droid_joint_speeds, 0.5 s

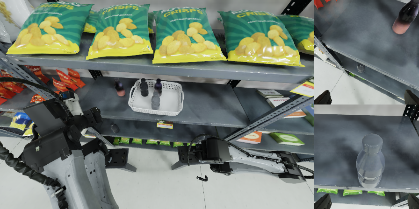R joints -104 182 56 20 -60 -110, 108 -405 -262, 88 -7 -48, -7 -100 2, 93. L joints 33 13 30 -57 13 6, 157 287 166, 74 22 -63, 33 -94 6, 86. Camera -85 -2 561, 59 -4 -81, -4 -100 2

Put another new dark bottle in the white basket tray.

[0.01, 0.01, 0.00, 0.05, -0.01, 0.06, 0.00, 0.00, 0.00, 0.00, 0.00, 0.00, 0.00, 0.08]
